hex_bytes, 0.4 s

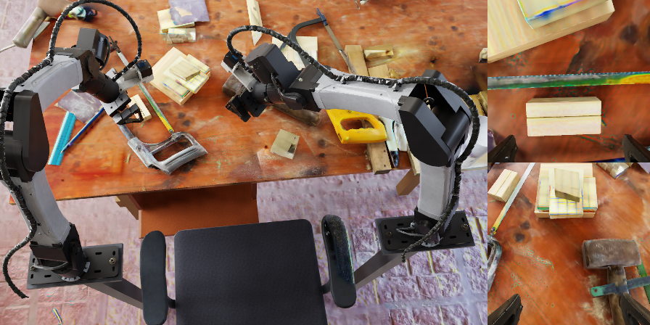R -21 873 570, -54 73 42, 61 -1 80, 89. L -303 938 581, 31 94 16, 53 -3 -85, 93. Camera 983, -2 91 41, 100 2 0

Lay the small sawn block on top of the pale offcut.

7B67FE7457F97FC7F20BC7E28178DE7F07FC803014
